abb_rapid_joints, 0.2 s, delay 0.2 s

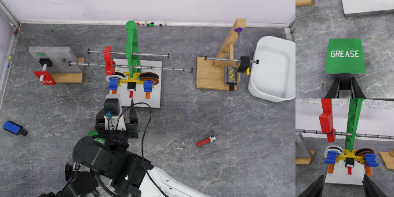R joints 66 113 84 -7 62 29, 334 82 218, 96 -1 -28, 1 -100 6, 56. L joints -49 53 9 -4 -28 -29, 208 187 40, 74 -13 -66, -17 -99 0, 18. Camera 142 2 817, 33 1 -94, 3 -100 0
T_ROB_R: MoveAbsJ [65.8,112.7,83.8,-7.2,61.8,29.2], vmax, fine, tool0;
T_ROB_R: g_MoveTo 56.1;
T_ROB_L: MoveAbsJ [-49.4,52.7,8.6,-4.0,-28.1,-28.6], vmax, fine, tool0;
T_ROB_L: g_MoveTo 17.9;

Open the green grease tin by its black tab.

T_ROB_R: MoveAbsJ [60.8,105.9,61.1,34.0,61.3,11.1], vmax, fine, tool0;
T_ROB_R: g_MoveTo 56.4;
T_ROB_L: MoveAbsJ [-37.5,62.3,29.8,-35.4,-11.4,-23.6], vmax, fine, tool0;
T_ROB_L: g_MoveTo 12.4;
